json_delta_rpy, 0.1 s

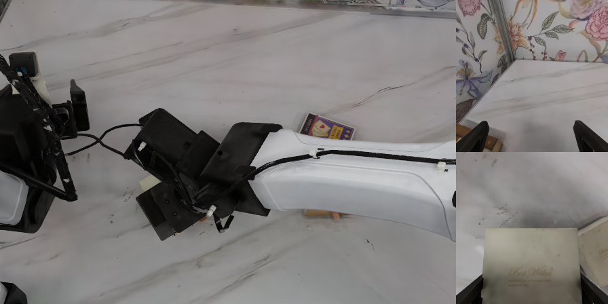R 215 94 97, 40 29 -87, 65 -76 4, 92. L 369 343 121, 94 29 -19, 28 -96 -9, 94. Camera -111 9 707, 55 4 -83, 8 -100 1

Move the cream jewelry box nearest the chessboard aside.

{"right": {"position": {"x": 5.6, "y": 3.0, "z": -0.3}, "rotation": {"roll": 0.0, "pitch": 0.1, "yaw": 3.7}, "grip": 0.95}}
